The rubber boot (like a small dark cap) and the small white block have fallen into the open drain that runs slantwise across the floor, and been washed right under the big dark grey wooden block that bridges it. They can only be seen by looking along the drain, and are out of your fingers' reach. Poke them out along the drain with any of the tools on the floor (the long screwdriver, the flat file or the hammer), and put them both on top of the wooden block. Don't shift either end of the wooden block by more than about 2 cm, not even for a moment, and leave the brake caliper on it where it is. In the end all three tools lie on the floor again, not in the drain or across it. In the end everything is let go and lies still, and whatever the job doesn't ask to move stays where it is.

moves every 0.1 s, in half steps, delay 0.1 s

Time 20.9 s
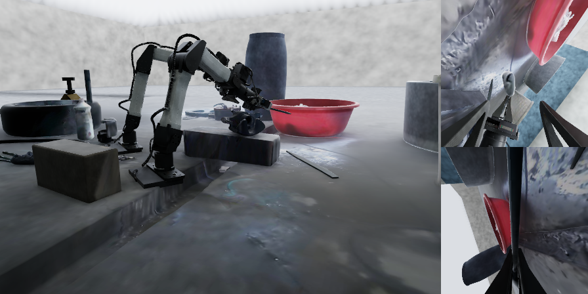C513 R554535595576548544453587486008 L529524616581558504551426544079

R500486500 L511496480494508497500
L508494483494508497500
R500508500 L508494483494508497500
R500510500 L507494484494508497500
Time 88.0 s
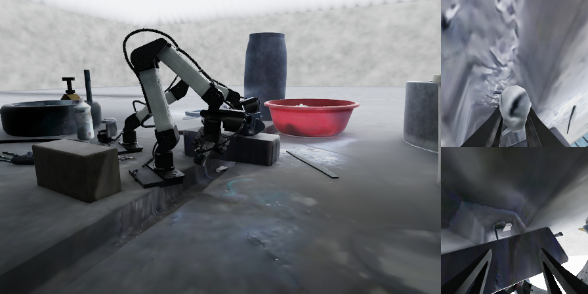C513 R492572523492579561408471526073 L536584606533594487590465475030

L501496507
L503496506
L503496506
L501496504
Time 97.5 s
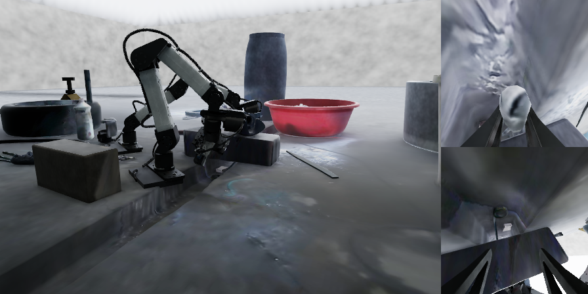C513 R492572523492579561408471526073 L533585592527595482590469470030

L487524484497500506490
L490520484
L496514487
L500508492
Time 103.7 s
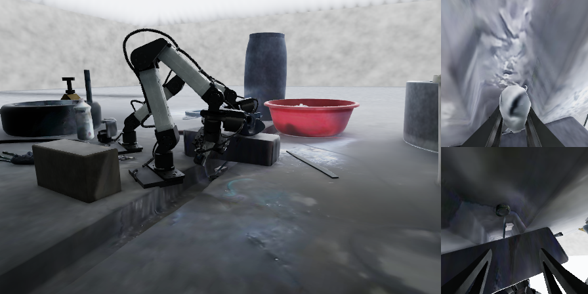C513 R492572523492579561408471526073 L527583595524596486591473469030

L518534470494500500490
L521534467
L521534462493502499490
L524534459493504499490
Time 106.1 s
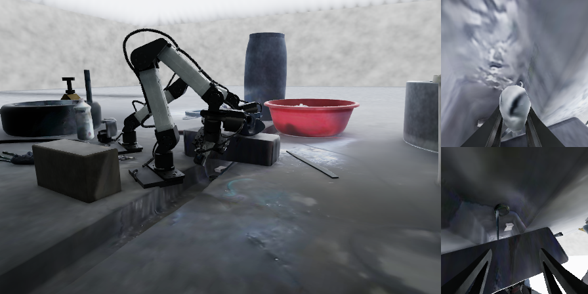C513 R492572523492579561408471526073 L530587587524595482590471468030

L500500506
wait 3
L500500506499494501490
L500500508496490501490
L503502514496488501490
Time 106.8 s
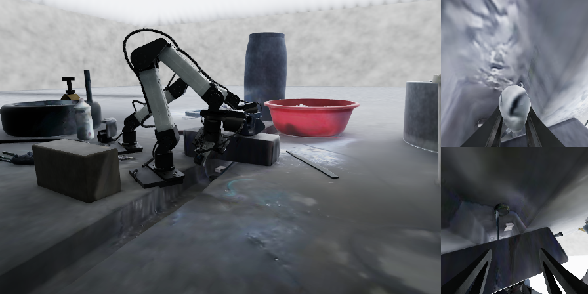C513 R492572523492579561408471526073 L530587588524595482591471469030

L506502517497488500490
L506500525497490500490
L506500534499492499490
L502500541
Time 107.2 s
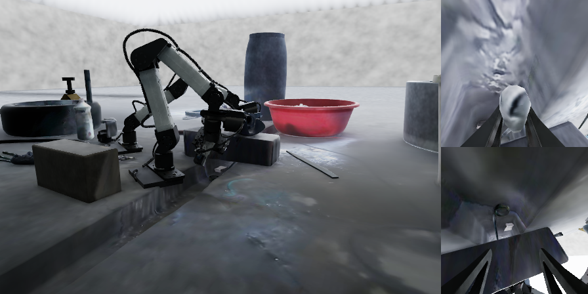C513 R492572523492579561408471526073 L531587592525595483592471474030

L499498544500498500490
L492498540
L485498530501506501490
L482500513500508503490
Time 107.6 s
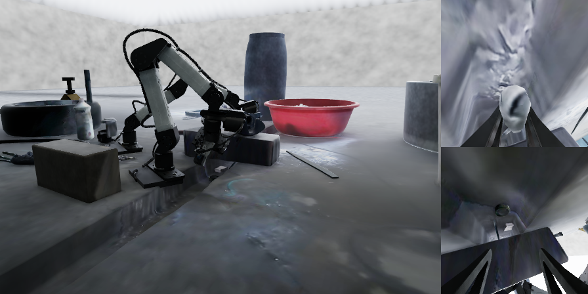C513 R492572523492579561408471526073 L531587602527595485593470478030

L476500502500510506490
L469500494499512507490
L467500493499510507490
L462498496500510508490
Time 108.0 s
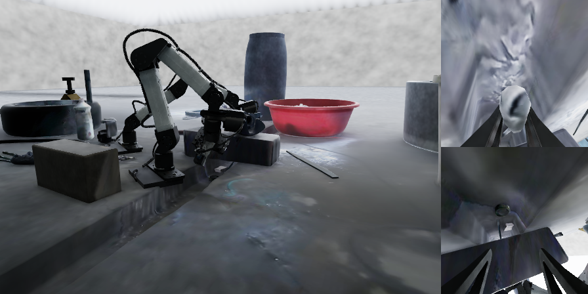C513 R492572523492579561408471526073 L531587603527595486592471475030

L466492500500510506490
L467490493503512506490
L469488486504512504490
L473484485506512503490
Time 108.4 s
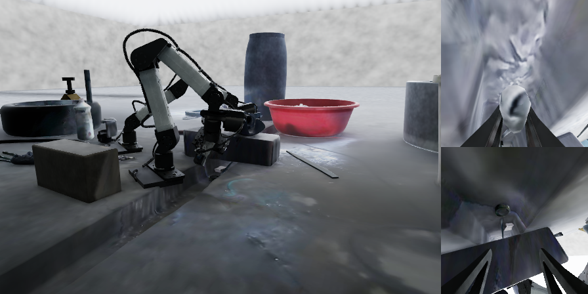C513 R492572523492579561408471526073 L529590604524596485593473475030

L477480486504512501490
L480478492504510501490
L482476490504510501490
L482476490504510501490
L482476490504510501490
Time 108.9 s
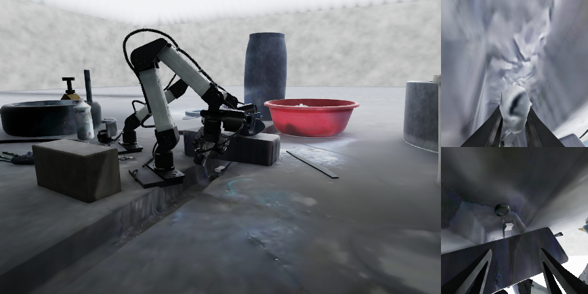C513 R492572523492579561408471526073 L527590604523596485593473474030

L484478490504508501490
L486482489501508501490
L487490490500506503490
L487498490499504504490
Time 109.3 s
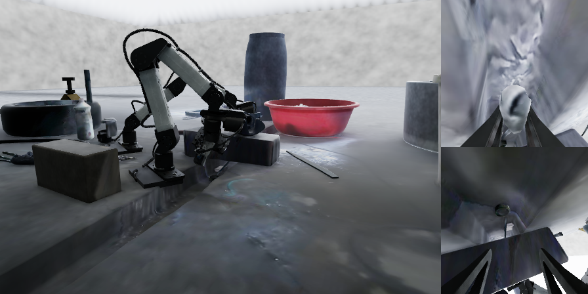C513 R492572523492579561408471526073 L527587604525596487592472471030

L487504493497502506490
L487506496497502506490
L487506496497502506490
L487506496497502506490
L487506496497502506490
L487506496497502506490
L489506497
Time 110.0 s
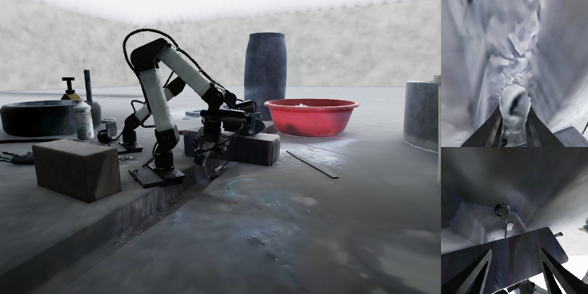C513 R492572523492579561408471526073 L527587603525596486591472470030

L489506497
hold
L514496503499492496490
L514496503499492496490
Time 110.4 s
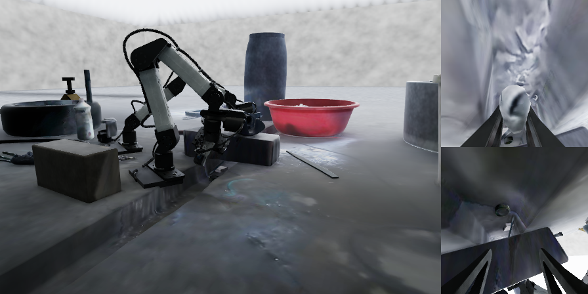C513 R492572523492579561408471526073 L524588603520597486591476466030

L514488503500492494490
L513478504500492492490
L511478503500492492490
L511480503500494492490
L514482503500494492490
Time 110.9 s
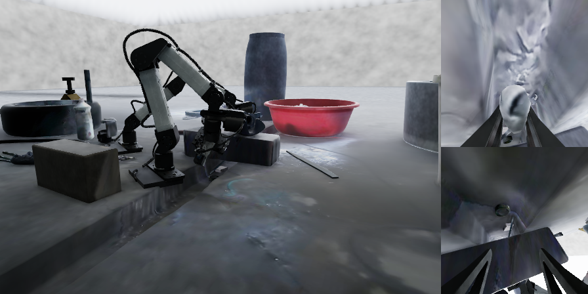C513 R492572523492579561408471526073 L523587602520597486592476468030

L517486503500496492490
L517486503500496492490
L517486503500496492490
L516486504501496493490
L514488503501498493490
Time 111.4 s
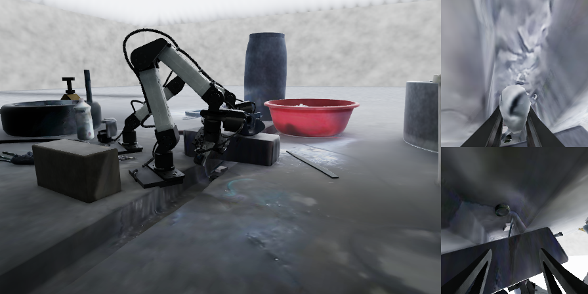C513 R492572523492579561408471526073 L524587602521597486592476469030

L514488503501498493490
L513490501
L511494503
L510498501
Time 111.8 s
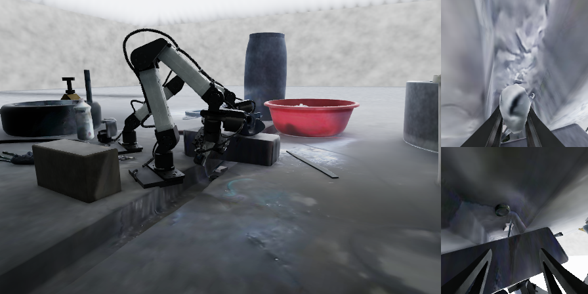C513 R492572523492579561408471526073 L524585603522596486592474470030

L506502500
hold
hold
hold
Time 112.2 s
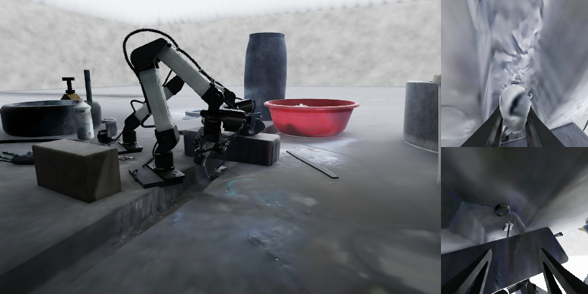C513 R492572523492579561408471526073 L525585603524596486591473470030

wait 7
L497510494499500504490
L497516489
L496524484497500506490
L496530479497500508490
L496530482499500507490
L496528487499500507490
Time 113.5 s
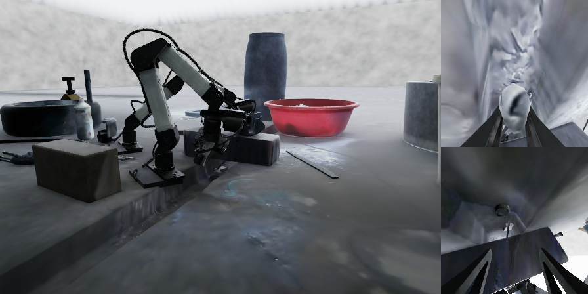C513 R492572523492579561408471526073 L525585601524596486591473470030

L499530484499500507490
L500530480499500507490
L503530472497502506490
L504530467497502506490
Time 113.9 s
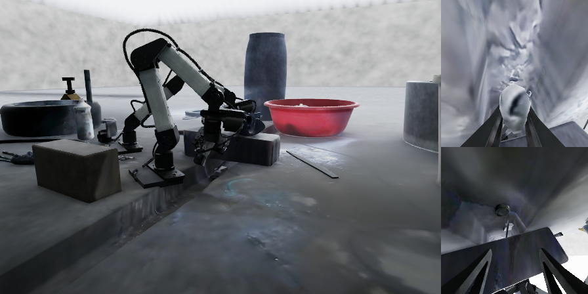C513 R492572523492579561408471526073 L526585599524596485591473470030

L507532467497502506490
L508532469
L511532472
L511532472
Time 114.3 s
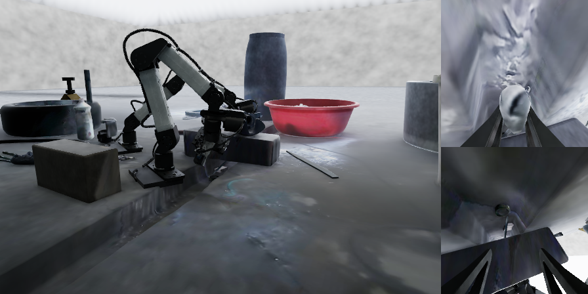C513 R492572523492579561408471526073 L526585594524596485591473469030

L508534480
L506534480499500507490
L506534483499500507490
L506534483499500507490
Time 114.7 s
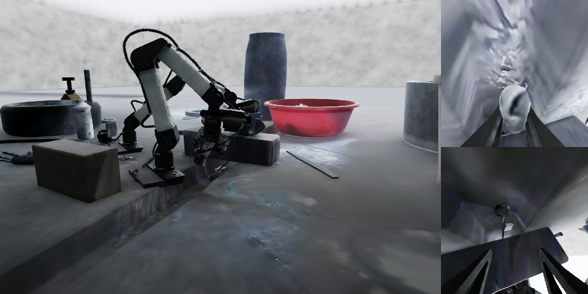C513 R492572523492579561408471526073 L528585592524596484591472469030

L504534479499500507490
L503536477499502507490
L503536477499502507490
L503536483499500507490
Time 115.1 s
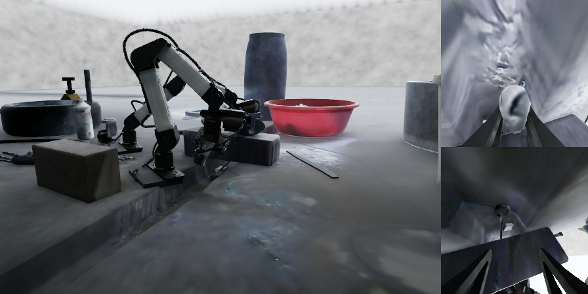C513 R492572523492579561408471526073 L528585589524596484590472468030

L503534489499500507490
L503534494499500507490
L501534496500500506490
L500534497499500507490
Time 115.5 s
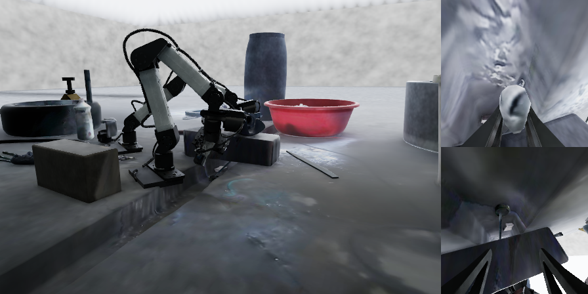C513 R492572523492579561408471526073 L528585588524596484590471468030

L500534497499500507490
L500530497500500506490
L494520497
L496508499
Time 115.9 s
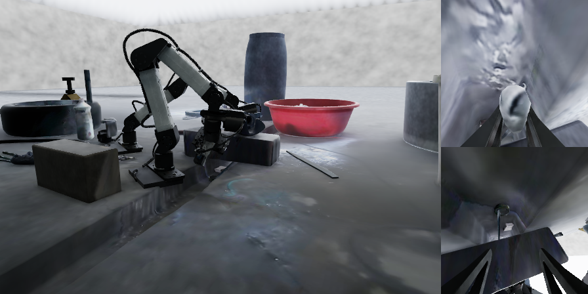C513 R492572523492579561408471526073 L529588588523596483591473469030

L497506497
L497506497
L496504496
L497504497
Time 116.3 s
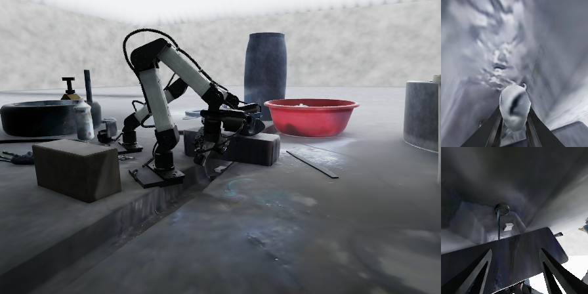C513 R492572523492579561408471526073 L529589588523596483591473469030

L496504499
L496504499
L497504497
L496504499
L496504499
L496504499
L494510497497498503490
L494516497494496506490
L496524496493494507490
L496526496493492507490
L497524497493492507490
L499520499493490504490
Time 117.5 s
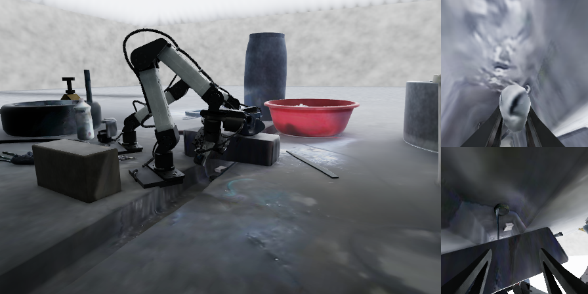C513 R492572523492579561408471526073 L528592587520596481592475471030

L500518500493490504490
L501518501493490504490
L501518501493490504490
L503516503493490504490
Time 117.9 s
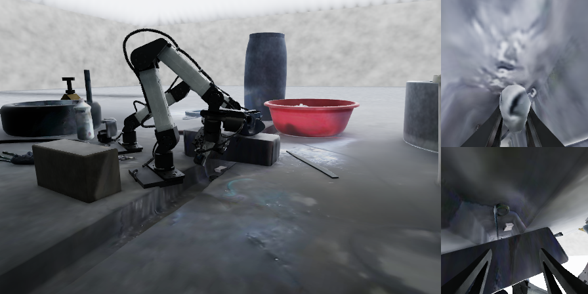C513 R492572523492579561408471526073 L527596585517596477594478475030

L506508506496490501490
L506506506496492501490
L506510506494492503490
L504512504494492503490
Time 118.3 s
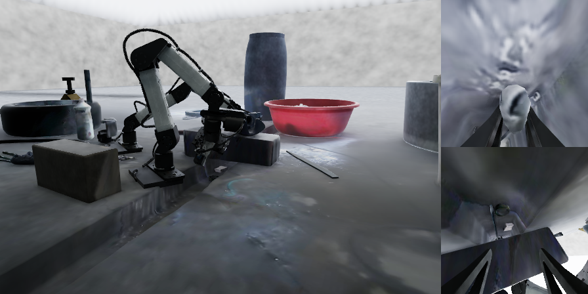C513 R492572523492579561408471526073 L527598585516596476595479478030

L501512507496492501490
L497512506496494501490
L496512507497496503490
L494512506497496503490
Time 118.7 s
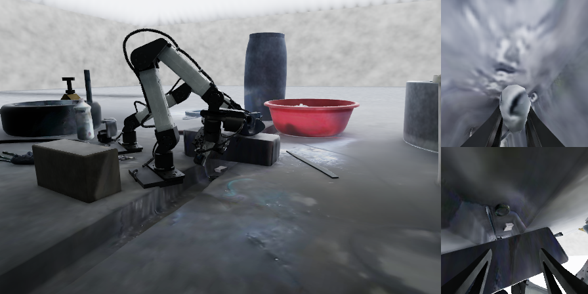C513 R492572523492579561408471526073 L528598585517596476595478480030

L494512506497496503490
L494512506497496503490
L494512506
L494512506
L494512506
